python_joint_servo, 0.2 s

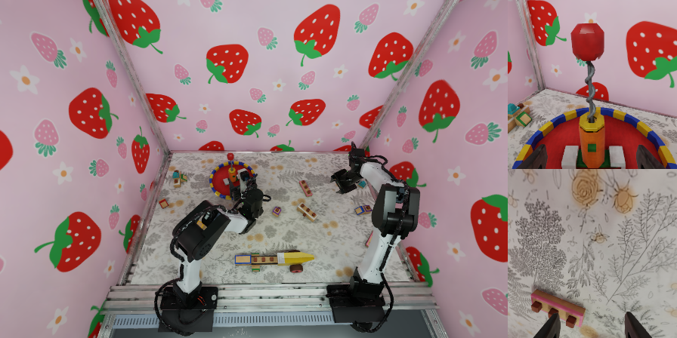R joints -8 117 91 -50 -12 57, 446 -331 79, 26 17 -95, -86 -41 -31, 50. L joints -41 111 50 59 -66 0, 421 137 187, 91 42 -2, 42 -91 -4, 70. Camera -114 86 904, 63 -2 -78, -2 -100 2
right.servo_j([-0.145, 2.049, 1.593, -0.871, -0.208, 1.003])
right.gripper.move(0.050)
left.servo_j([-0.711, 1.936, 0.864, 1.026, -1.153, 0.002])
left.gripper.move(0.070)

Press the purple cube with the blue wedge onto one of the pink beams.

right.servo_j([-0.178, 2.017, 1.538, -0.917, -0.032, 1.070])
left.gripper.move(0.071)
